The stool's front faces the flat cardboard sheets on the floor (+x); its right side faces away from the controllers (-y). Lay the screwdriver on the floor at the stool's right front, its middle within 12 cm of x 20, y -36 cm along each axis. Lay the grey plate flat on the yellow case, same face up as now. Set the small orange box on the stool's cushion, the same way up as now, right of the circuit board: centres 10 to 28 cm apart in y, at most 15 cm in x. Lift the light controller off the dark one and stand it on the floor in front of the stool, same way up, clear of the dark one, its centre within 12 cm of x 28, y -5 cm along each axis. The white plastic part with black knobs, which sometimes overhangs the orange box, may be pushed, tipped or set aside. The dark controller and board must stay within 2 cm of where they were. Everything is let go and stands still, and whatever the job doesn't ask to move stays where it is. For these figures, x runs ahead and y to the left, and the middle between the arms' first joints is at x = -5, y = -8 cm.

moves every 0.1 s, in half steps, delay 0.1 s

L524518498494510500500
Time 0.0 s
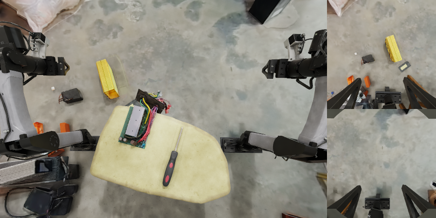C573 R608647335499588547600503497092 L385649341499588547600500501092

L551534494488520501500
L591562489480538502500
L616578485476548504500
L630590482473554506500
L632590484475556510500
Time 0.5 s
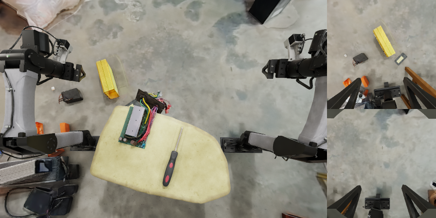C573 R608647335499588547600503497092 L404662338510594532597499474092

L631594490475556512500
L631596492475554514500
L629600492477552516500
L625602492480552519500
L609612493485546517500
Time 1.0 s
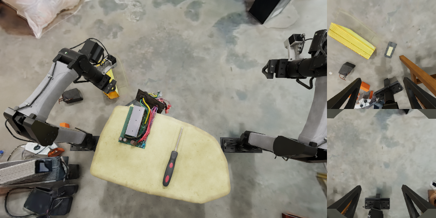C573 R608647335499588547600503497092 L433683334509599508578498437092

L595620493487540517500
L568630497491532513500
L554634500495526512500
L534636505500518506500
L523634508502514504500
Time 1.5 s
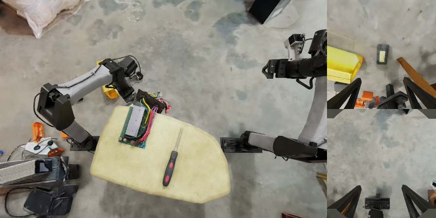C573 R608647335499588547600503497092 L448710332500600498563498423092

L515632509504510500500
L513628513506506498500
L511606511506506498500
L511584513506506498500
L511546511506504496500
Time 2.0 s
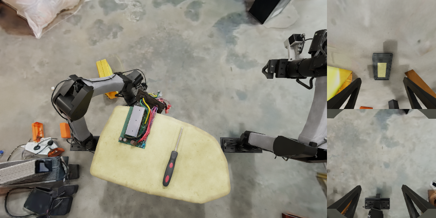C573 R608647335499588547600503497092 L448734332499600497562498422092

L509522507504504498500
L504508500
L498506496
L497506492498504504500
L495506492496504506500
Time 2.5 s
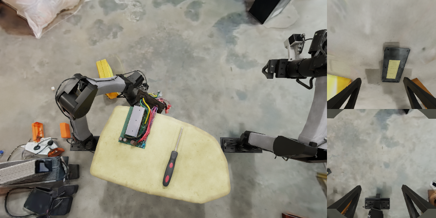C573 R608647335499588547600503497092 L450736334502600501562499421092

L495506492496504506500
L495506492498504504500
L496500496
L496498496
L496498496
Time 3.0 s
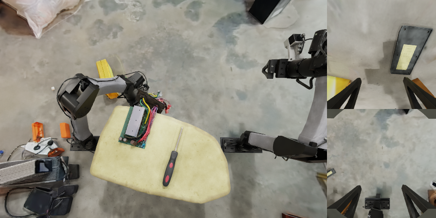C573 R608647335499588547600503497092 L450737333501600500560500420092

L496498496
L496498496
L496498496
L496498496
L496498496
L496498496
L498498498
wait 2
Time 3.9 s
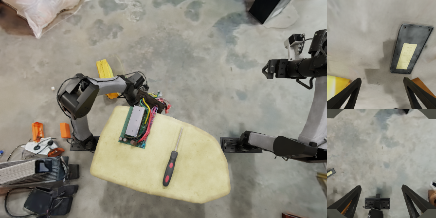C573 R608647335499588547600503497092 L449737333500600499560499420092

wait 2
L520498498507504489500
L539498493514510479500
L565496495525514464500
L592486509534518451500
L613480521539518439500
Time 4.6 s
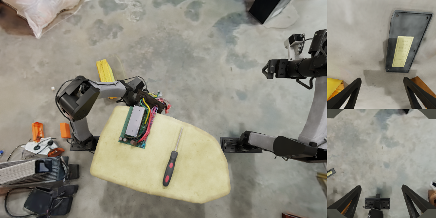C573 R608647335499588547600503497092 L450739327504600503555500416092

L623478524537520433500
L608488527531516440500
L592496527526512448500
L572502530519508459500
L556512525514506469500
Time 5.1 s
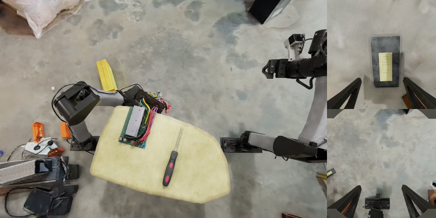C573 R608647335499588547600503497092 L460742326527595515548501412092

L543522517510504477500
L531530512506504480500
L529518510505504482500
L531508512505504482500
L523508508503502486500
